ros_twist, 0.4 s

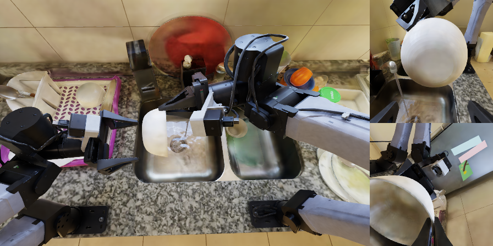R 217 21 418, -19 98 -11, 56 20 80, 4. L 177 104 343, 10 -99 -10, -99 -10 2, 90. Camera 51 -11 710, 42 -2 -91, -3 -100 1

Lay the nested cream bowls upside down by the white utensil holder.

right_twist: {linear: {x: 0.001, y: 0.002, z: -0.007}, angular: {x: -0.01, y: 0.01, z: 0.01}}
right_gripper: {position: 0.000}
left_twist: {linear: {x: 0.002, y: -0.031, z: 0.012}, angular: {x: 0.01, y: -0.01, z: -0.02}}
left_gripper: {position: 0.091}
